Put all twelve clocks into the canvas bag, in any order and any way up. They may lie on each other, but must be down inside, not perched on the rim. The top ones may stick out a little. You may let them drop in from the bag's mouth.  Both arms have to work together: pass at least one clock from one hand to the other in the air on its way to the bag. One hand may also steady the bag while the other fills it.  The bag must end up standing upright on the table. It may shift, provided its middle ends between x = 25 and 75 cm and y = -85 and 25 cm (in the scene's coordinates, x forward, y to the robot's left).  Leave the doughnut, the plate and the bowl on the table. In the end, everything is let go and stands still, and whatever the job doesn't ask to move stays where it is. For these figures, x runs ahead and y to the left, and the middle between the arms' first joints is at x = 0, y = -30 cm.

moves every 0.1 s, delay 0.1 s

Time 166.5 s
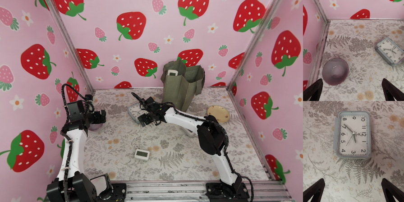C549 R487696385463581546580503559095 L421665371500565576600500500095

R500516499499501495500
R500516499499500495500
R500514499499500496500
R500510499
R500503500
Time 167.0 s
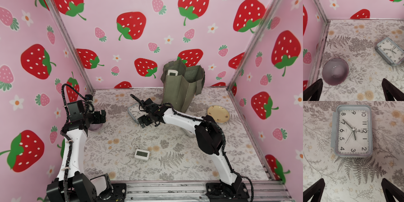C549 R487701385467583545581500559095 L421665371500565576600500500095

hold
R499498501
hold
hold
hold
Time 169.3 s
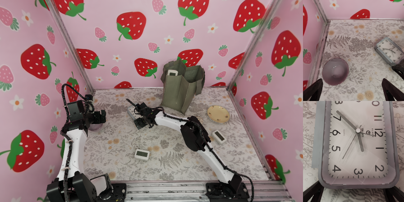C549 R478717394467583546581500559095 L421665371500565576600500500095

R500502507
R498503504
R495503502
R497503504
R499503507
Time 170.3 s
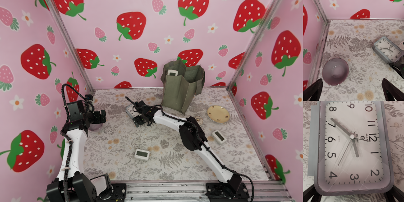C549 R476717397468583546581499558092 L421665371500565576600500500095

R502504501499499500460
R502503501499499500460
R502504501499499500460
R502503501
R502503500
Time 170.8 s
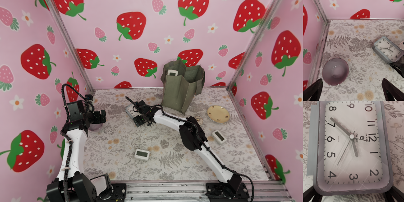C549 R477717397467583546581499559092 L421665371500565576600500500095

R502503500
R502503500
R502503500
R502503500
R502503500
R502503500
R502503500
R501503500
R501503499
R501503499
R501503499
R501503499499501500514
R501503499
R501503499
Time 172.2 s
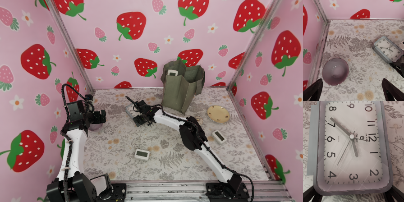C549 R477718397467583545581500559095 L421665371500565576600500500095

R498498499
R496492499
R496492499
R497492498502496501500
R500492498502493501500
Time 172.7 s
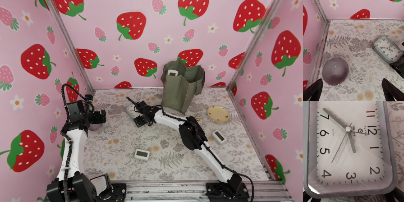C549 R478720397468584544581500558095 L421665371500565576600500500095

R500493498502493501500
R500493498501494500500
R499492502500495499500
R498493505500496499500
R498492506500497499500
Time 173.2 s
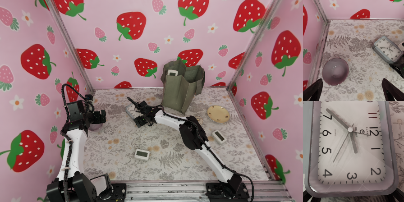C549 R478719397466583544579500561095 L421665371500565576600500500095

R495494505
R494496503
R492495502
R493495504
R494494506
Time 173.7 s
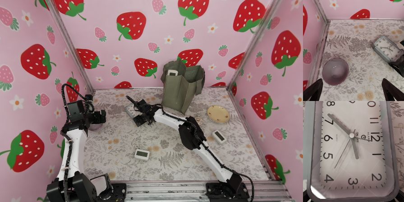C549 R476719399466584543579501561095 L421665371500565576600500500095

R495494506
R496495504502498500500
R498495502
R498495502502498500460
R498495502502498500460
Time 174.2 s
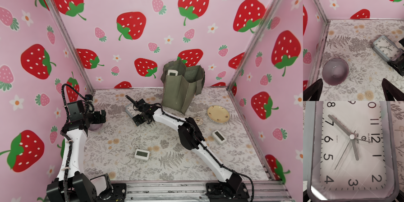C549 R475719399466584543579501562095 L421665371500565576600500500095

R498495502502498500460
R498495502502498500460
R498495502502498500460
R498495502
R498496502
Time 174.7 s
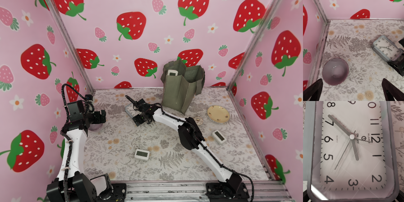C549 R475719399466584543578500563095 L421665371500565576600500500095

R498496502
R498496502
R498496502
R498496502
R498496502
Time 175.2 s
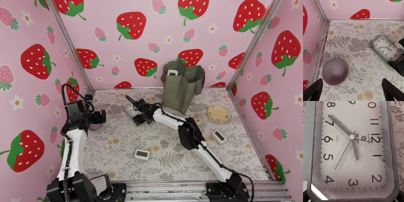C549 R475719399466584543577499563095 L421665371500565576600500500095

R498497502
R498496502
R498497501
R499497501
R499498501
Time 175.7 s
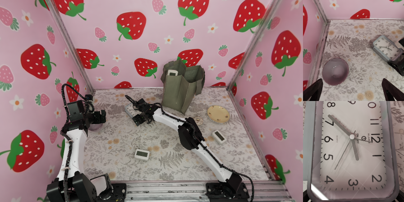C549 R475718400465583543577499563094 L421665371500565576600500500095

R499498501
hold
R499498501
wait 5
R504489500502500501490
R509480500504499501490
R524464499511498500490
R537446500518497498490
R546430505525496498490
R529433514524497502490
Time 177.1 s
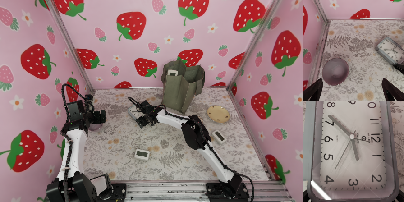C549 R487712396468581549575490565094 L421665371500565576600500500095

R528428518527497503490
R533431516528498500490
R547435509528498496490
R552429512528499494490
R535439514523500497490
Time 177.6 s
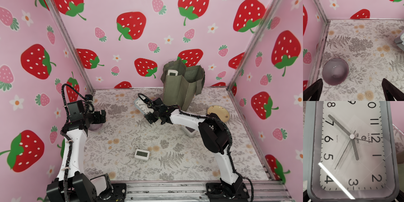C549 R501695398467568566572473564094 L421665371500565576600500500095

R535437514524501496490
R538440511523501494490
R550439507522502491490
R554432510522503489490
R557425514522504489490
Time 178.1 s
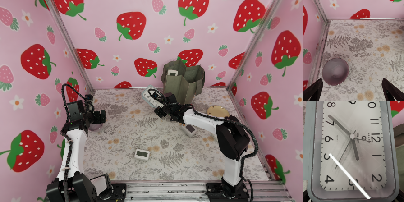C549 R516676402472553580569453555094 L421665371500565576600500500095

R555426514520504487490
R553432512517504485490
R552436512513504483490
R552435513510505482490
R552432514508505480490
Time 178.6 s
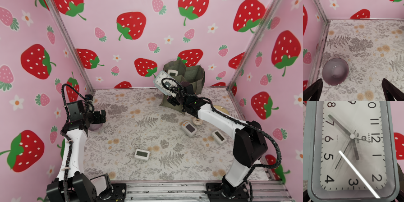C549 R535653410484540590563433541094 L421665371500565576600500500095

R553431513506505478490
R552437514503505476490
R550447517499506473490
R543469519495506472490
R536492520490506471490
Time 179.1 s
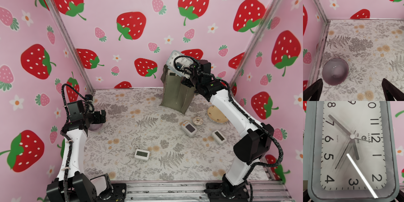C549 R554622420501530595548416526094 L421665371500565576600500500095

R530510518487506471490
R528514518487506470490
R526516517490508470490
R525516516493509470490
R522521514495510471490
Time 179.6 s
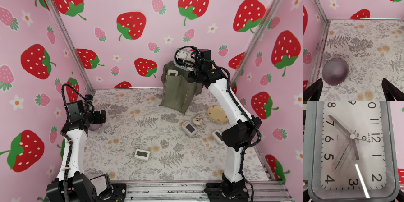C549 R563625429518536591520408532094 L421665371500565576600500500095

R520523514497510472490
R516520512499509476490
R512518510501509481490
R508510507502507487490
R506502504503505493490
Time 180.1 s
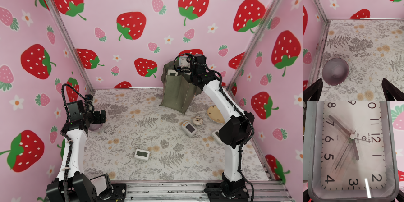C549 R568634433536533587497407537094 L421665371500565576600500500095

R503497502503503496490
R502498501502502498490
R501500501501502498514
hold
hold
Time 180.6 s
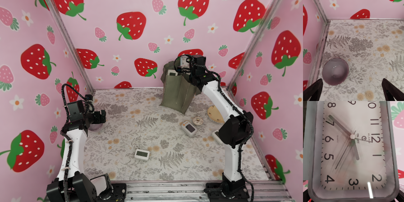C549 R569632433538529588495406534095 L421665371500565576600500500095

R499505500
R498509499497500499500
R498511499496499499500
R499510499496499499500
R500510499496499499500
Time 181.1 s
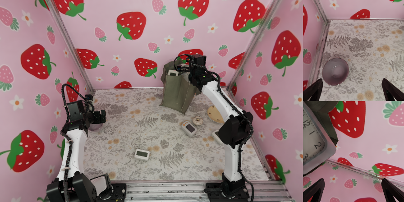C549 R569632434539527588496405531095 L421665371500565576600500500095

R500507499497499499500
R500506499497499499500
R499504498498499504500
R498501498500498509500
R496499497501497517500
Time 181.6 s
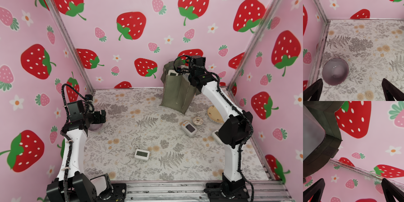C549 R569634433539531587496406535095 L421665371500565576600500500095

R495495496503497523500
R494491493503497528500
R495486491503498531500
R496481489503500533500
R496480487501501533500
